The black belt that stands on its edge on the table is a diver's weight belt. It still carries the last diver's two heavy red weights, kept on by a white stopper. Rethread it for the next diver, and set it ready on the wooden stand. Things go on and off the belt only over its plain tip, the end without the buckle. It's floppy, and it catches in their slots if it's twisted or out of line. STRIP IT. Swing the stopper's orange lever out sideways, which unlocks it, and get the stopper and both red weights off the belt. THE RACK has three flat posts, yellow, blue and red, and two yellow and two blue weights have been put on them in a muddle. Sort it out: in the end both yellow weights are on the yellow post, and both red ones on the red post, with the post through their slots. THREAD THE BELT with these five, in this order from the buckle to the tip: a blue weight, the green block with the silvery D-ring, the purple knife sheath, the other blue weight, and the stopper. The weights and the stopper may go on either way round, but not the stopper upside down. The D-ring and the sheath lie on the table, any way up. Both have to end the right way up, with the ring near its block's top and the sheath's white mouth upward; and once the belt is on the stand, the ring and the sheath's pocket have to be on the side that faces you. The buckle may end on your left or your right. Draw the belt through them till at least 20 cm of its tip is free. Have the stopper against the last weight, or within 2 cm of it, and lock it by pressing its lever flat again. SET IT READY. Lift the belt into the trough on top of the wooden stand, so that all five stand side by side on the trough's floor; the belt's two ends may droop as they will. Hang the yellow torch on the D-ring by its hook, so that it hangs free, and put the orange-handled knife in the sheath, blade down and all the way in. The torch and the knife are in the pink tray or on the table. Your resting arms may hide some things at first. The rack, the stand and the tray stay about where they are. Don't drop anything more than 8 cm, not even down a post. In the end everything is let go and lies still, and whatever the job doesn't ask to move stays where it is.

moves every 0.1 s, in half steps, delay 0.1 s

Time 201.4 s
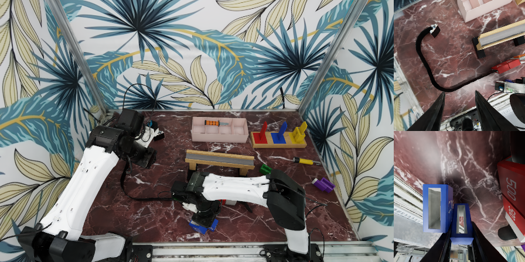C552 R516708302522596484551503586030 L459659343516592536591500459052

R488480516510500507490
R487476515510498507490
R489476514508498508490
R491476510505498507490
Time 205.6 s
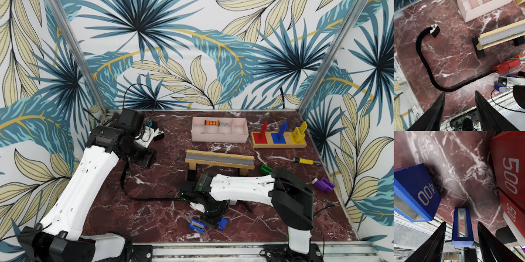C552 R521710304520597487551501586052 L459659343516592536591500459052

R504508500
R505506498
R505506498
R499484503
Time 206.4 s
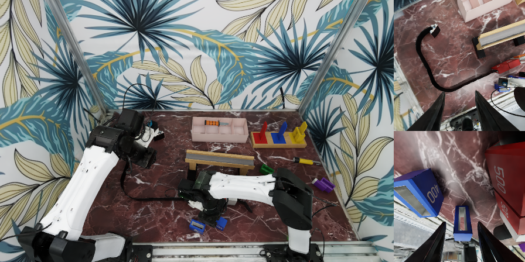C552 R519705305519597488551501586052 L459659343516592536591500459052

R535438511507508501460
R548450514518518507467 L518508496502510495500
R547456517529528516487 L538518492504520489500
R539468520533532520500 L564530487508532483500
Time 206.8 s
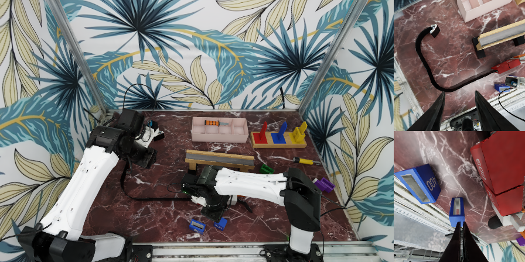C552 R524700307519598491554498584001 L459660343517592535590500457052

R527478525537536525500 L582532483513538479500
R509484526529530522500 L568516492513530481500
R508484527532532523500 L571512497516532478500
R507482530535534526500 L576514499517534475500
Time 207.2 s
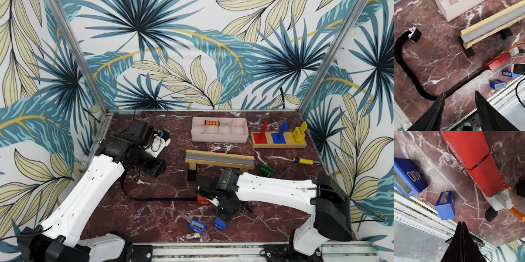C552 R530698308510599503565491575000 L470667339530590533582494443052

R509482525529528522500 L565514498515530480500
R508478527533530525500 L574514494514534478500
R509480531535532526500 L579512496517536475500
R509484525529526522500 L567510494514532478500
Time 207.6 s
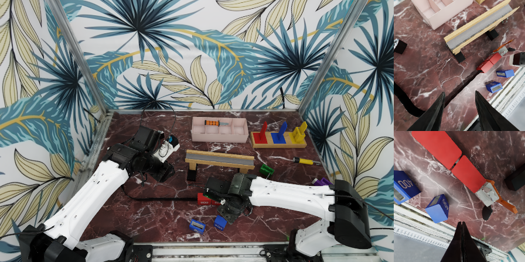C552 R535698311504599515575487564000 L479672337542585531571490431052

R509478526533528525500 L571512493516534478500
R506478528536530528500 L581510495519536474500
R504480524530526524500 L569510494516532478500
R506478528532530528500 L574510494516534476500
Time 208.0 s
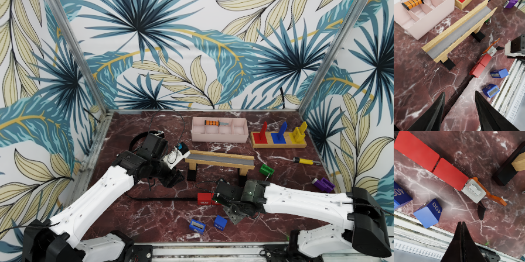C552 R540698312500596527583485554000 L489677334553580527559488420052

R507476532534532529500 L581512495517536475500
R507478525531528526500 L569512494513532479500
R508474527534530527500 L575520491512534477500
R508474529537532530500 L580516493515538474500
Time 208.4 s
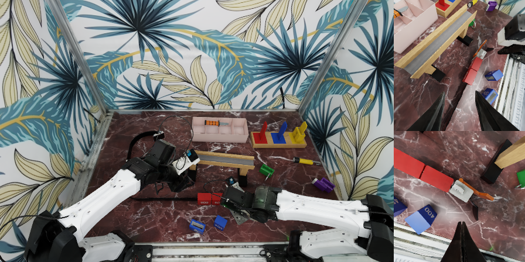C552 R543697314497592539589485542000 L497680333563574522546487412052

R507478525533528525500 L568514492514532478500
R510474528534530527500 L573516487514536476500
R510472533537534530500 L580514489517538473500
R508474527532528528500 L569510489514532476500
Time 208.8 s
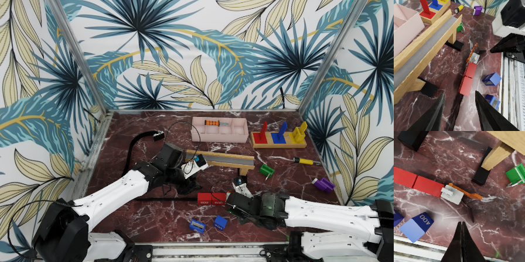C552 R547697316496586551595487530000 L507685332572568515531488406052

R512472527534530529500 L572516486514536476500
R511470530537532530500 L575512487515538474500
R509474526534528527500 L567510488514534476500
R505486526528522523500 L563512483512532477478
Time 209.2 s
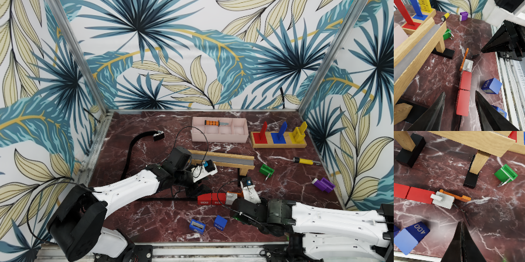C552 R550696318496579562598491518000 L517690330578562505515490402052

R499496527520518522500 L556506484512530477478
R495504524517514519500 L554506485512528477488
R491500524514512518500 L546508486509526481500
R488492523514510518500 L536500488508520483500
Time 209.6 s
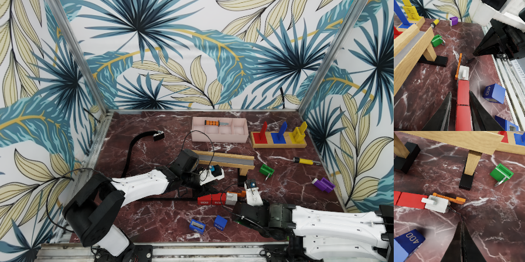C552 R552699319496576565599493514000 L524693328583556498503492400030

R487486519514508516500 L532496488509518485500
R489484516512506512500 L528494490507518486500
R490482513509506511500 L529496492508516488500
R492484512509506511500 L527498492506516489500
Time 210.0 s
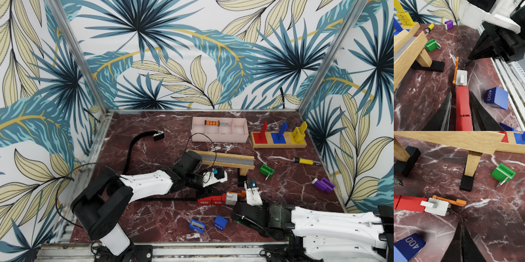C552 R551700320495574567599495512000 L527695327584553495497494400030

R492484512509506511500 L530494493508516488500
R494486511508506509500 L531492495507516486500
R497488508505504507500 L527488497505514487500
R500492504504504505500 L521484497506510489500
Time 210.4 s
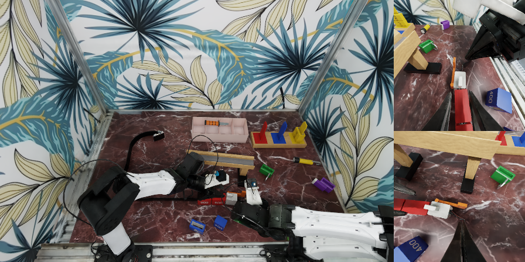C552 R550698322494572569599498511000 L529696326585552492493495400030

R501496502 L517482499504508489500
L514482498505508491500
L514484498505508491500
L513484499503506492500
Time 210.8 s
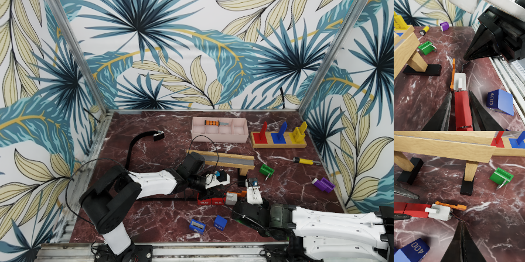C552 R550698322494571570600499509000 L530696326586551491492496400030

L511486500503506492500
L506492499
hold
hold
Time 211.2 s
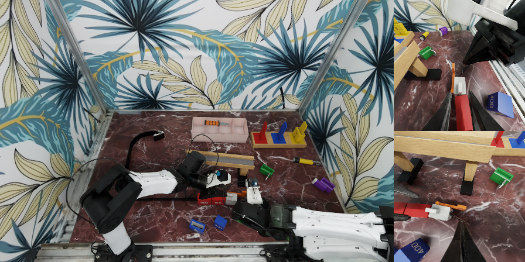C552 R550698322494571570600499509000 L531694326587548490489498401030

hold
hold
R499510507 L511518500
R498516514 L523532498
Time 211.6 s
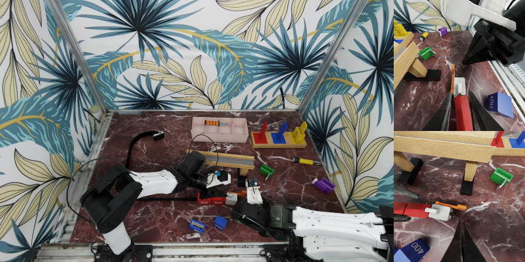C552 R550698322494571570600500509000 L531694326587548489489498401030

R495522519 L531546497
R492524521 L535546500503496501500
R487524521 L524526509504494500500
R484524522497494503500 L513508514504492500500
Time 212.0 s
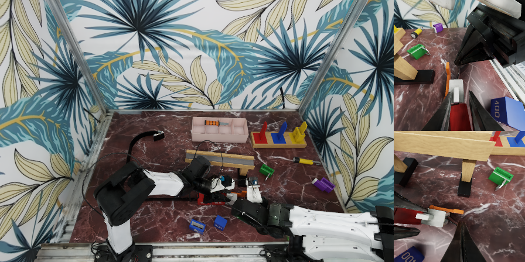C552 R552701326497570571600498506000 L536702323586548485485497401030

R482516514497494503500 L505496517504490498500
R482508508497492503500 L502498514503492501500
R483504501497492503500 L499502512501492502469
R487504499496494502500 L498504510500492504469
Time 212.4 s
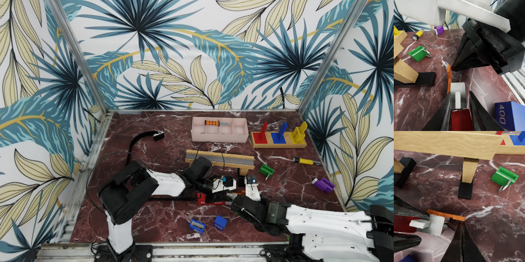C552 R551703328496570571600499507000 L537701325587547487486499401011

R490504498496494502500 L497504508499494503489
R493504499496494502500 L497504503499496503493
R493504499 L496504502499496503493
R496504500 L498504501499498503493
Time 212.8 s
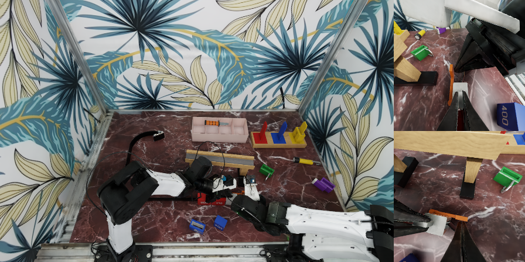C552 R550703327494571570600500508000 L537702326587548490488499401008

L497504499
L497502499
R501500508 L497504499
R505500515499496498500 L497504499
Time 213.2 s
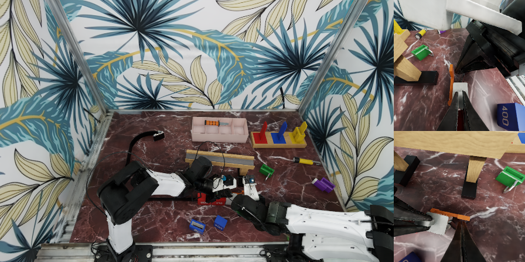C552 R549703328493571570600500510000 L537702326587548490489499401008

R503500521499492498500 L498504501
R501500522502486499500 L498504501
R496496526503482501500
R492492527505478502500 L497504499
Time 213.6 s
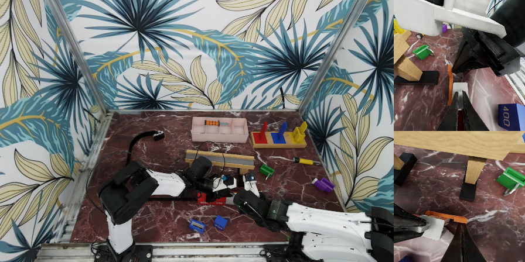C552 R551705330492573568599499513000 L537702326587548491489500401008

R488488532505476502500 L497502497
R483486531505474502500 L497502497
R477484532506474504500 L497504497
R474484531506474504500 L497502497
